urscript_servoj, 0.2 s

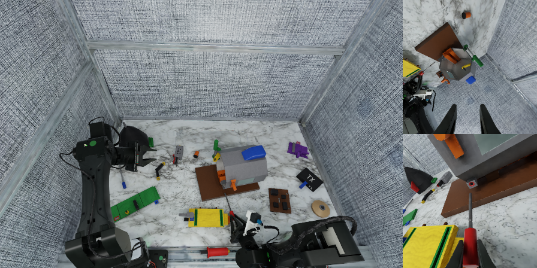R joints 93 97 11 45 67 70, 145 -63 50, 91 34 -25, 18 -85 -49, 17. L joints 17 80 87 -78 52 -67, 294 252 298, 41 -70 -58, 81 -1 59, 28. Camera -92 98 900, 63 -3 -78, -1 -100 3
servoj([1.6248, 1.6972, 0.1842, 0.7896, 1.1724, 1.2177]) # right
rq_move(209) # right
servoj([0.3011, 1.4047, 1.5112, -1.3605, 0.9112, -1.1616]) # left
rq_move(177) # left

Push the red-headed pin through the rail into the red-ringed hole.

servoj([1.6303, 1.6751, 0.1816, 0.7553, 1.2157, 1.2556]) # right
rq_move(225) # right
